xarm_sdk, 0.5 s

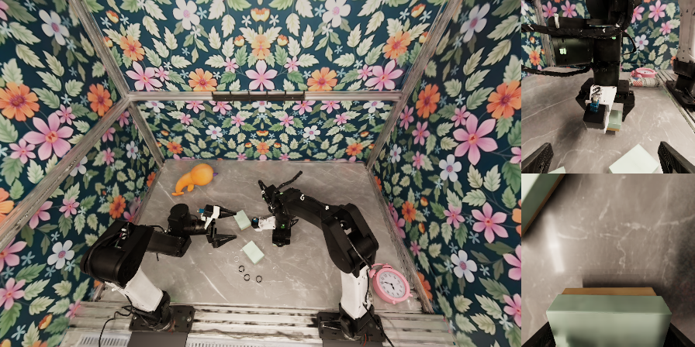R 290 -87 45, -2 5 -100, 100 -5 -2, 82. L 270 87 156, 12 -99 -5, -99 -12 2, 92. Camera -103 -46 853, 67 5 -74, 4 -100 -3
right.set_servo_cartesian([289.8, -87.4, 44.8, -178.7, -2.9, 87.1])
right.set_gripper_position(750)
left.set_servo_cartesian([269.8, 86.7, 155.9, 155.8, -86.7, -59.0])
left.set_gripper_position(845)

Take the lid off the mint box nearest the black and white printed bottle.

right.set_servo_cartesian([283.3, -78.4, 100.6, -178.3, -20.2, 88.1])
right.set_gripper_position(723)
left.set_servo_cartesian([269.8, 86.7, 155.8, 157.5, -86.7, -60.6])
left.set_gripper_position(850)
